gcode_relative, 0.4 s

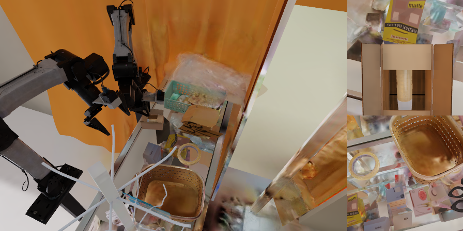R 184 -91 254, 74 -14 -66, -21 -98 -3, 95. L 180 107 88, 34 13 -93, 29 -96 -3, 24. Camera 519 -435 820, -24 60 -77, 93 37 0

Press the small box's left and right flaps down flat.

T1 G91 G1 X0.0 Y0.0 Z0.0 A-0.2 B0.0 C0.0 S94.6
T2 G91 G1 X-0.2 Y0.0 Z2.3 A0.1 B0.4 C-0.1 S24.5
